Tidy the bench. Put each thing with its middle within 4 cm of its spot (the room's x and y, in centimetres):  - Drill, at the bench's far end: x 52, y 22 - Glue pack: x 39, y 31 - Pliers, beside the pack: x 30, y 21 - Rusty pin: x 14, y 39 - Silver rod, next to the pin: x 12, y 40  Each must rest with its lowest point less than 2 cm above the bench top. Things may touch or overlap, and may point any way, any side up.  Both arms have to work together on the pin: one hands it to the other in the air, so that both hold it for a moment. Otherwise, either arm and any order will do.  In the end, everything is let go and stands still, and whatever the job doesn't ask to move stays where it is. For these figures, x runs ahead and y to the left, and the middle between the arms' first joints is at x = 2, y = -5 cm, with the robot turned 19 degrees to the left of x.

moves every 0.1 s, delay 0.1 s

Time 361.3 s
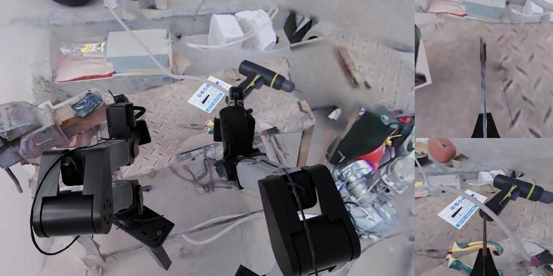C558 R520668379500543590600498500003 L445691376490570571597491523006

L501500500500501500516
L501500500500501500516
L500499500500500500510
L498500499
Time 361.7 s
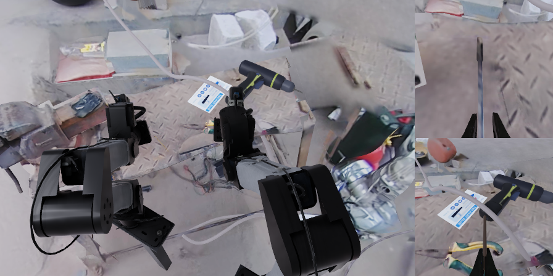C558 R520668379500543590600498500003 L446691376492570571597490521020

L497500499
L497500499
L497494500
L498488501
R494501500500498500500 L498474503
R488503501499497500500 L497459508503499501500
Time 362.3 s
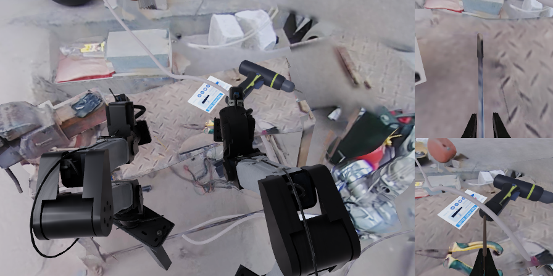C558 R520668379500543590600498501003 L446691375492573568597491522020

R488503501499497500500 L496457514507499502500
R477506504499495500500 L493453515508498502500
R467506507499492500500 L492456507505497501500
R465505508499492500500 L492457506506496502500
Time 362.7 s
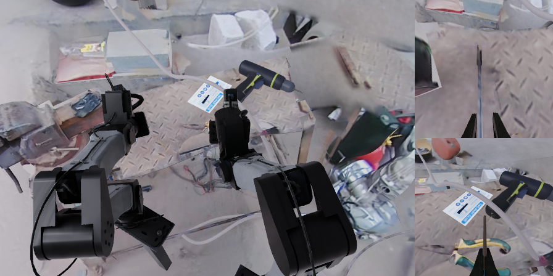C558 R515671378497545589600497505003 L446682376492575566597491522020

R463503508499491500500 L487462502508493502500
R461503508499491500500 L482472492506490502500
R456505509499490500500 L477477486505487502500
R468504506499492500500 L481478492506489502500
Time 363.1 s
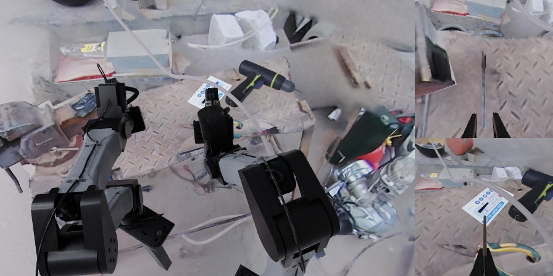C558 R502674381488546588599498515003 L443675373489574566596491526020

R469505506499492500500 L479481488507486502500
R466505507499491499500 L475486480505484502500
R457507508498489499500 L470489473505481502500
R467505505499492499500 L477493480504485502500
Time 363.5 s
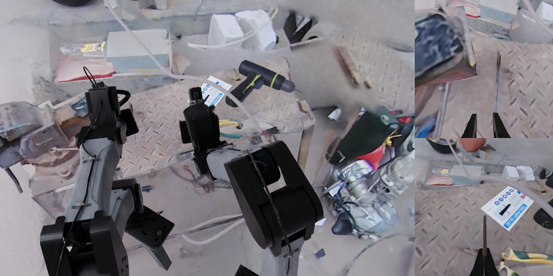C558 R491677383480548585597498524003 L438672368481572566592491537020

R467504506499492499500 L479498479503486501500
R465505507499491499500 L479504475501485501500
R457506509499489499500 L476506471501484501500
R468505505499491499500 L483505479501488501500
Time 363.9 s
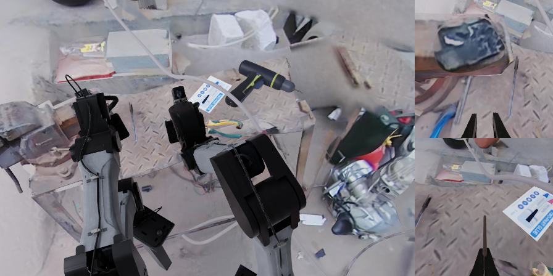C558 R480680385473551582595499532003 L431669361470570565586490550020

R467505505499491499500 L488504484500492500500
R464506506499491499500 L491505487500494500500
R456508507499489499500 L491504486500494501500
R467507504499491499500 L495503491501496501500
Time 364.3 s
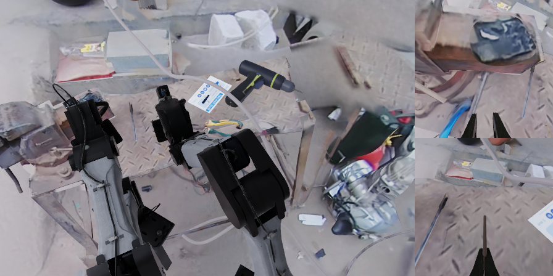C558 R468682387466553578591499541003 L426670356463570561580490559020

R468509504499491499500 L498509494499498500500
R466512506499491499500 L499514495498498499500
R471510505500493499500 L499513495498498499500
R479514501499494499500 L498510496
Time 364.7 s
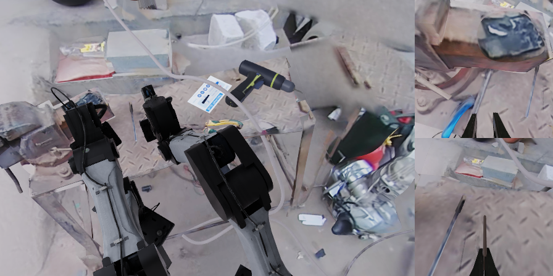C558 R458686389459554574587499549003 L426671355463571560579490561020

R486516501500496499500 L498506497
R491513503 L498506498
R493512502 L498505498
R494505502 L498505498
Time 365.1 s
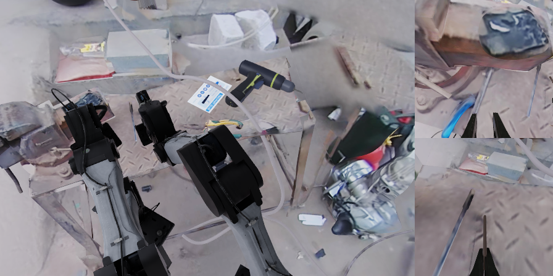C558 R454691389457555572586499552003 L426672355463571560579491561020

R495505501 L498505498
R496504501 L498505498
R496504501 L498505498
R496504501500498499516 L499504498
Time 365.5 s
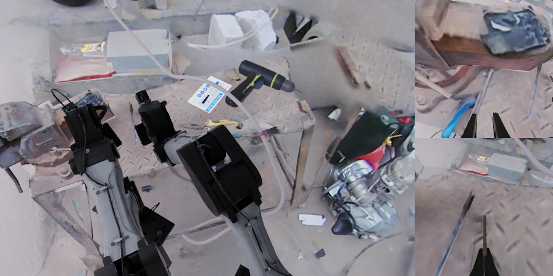C558 R454691389457555572586499552003 L426672354462571559578491561020

R496504501500498499516 L499502499
R496504501500498499510
R497502501
R497501502
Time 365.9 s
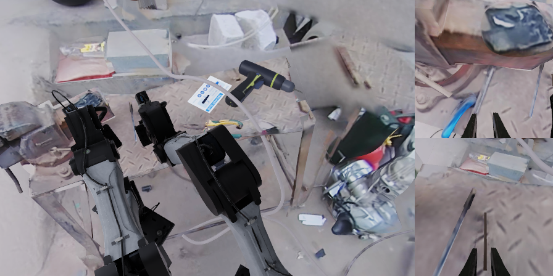C558 R454692389457555571585499553018 L425673354462572559578491562020

R497501502
R498497501
R498493500
R501483497
R502471494
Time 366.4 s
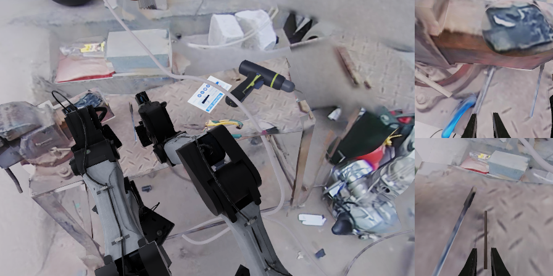C558 R454693388457556571585499553018 L425673354462572559578491562020

R507460486
R511451480503500502500
R510457482503500502500
R510465481
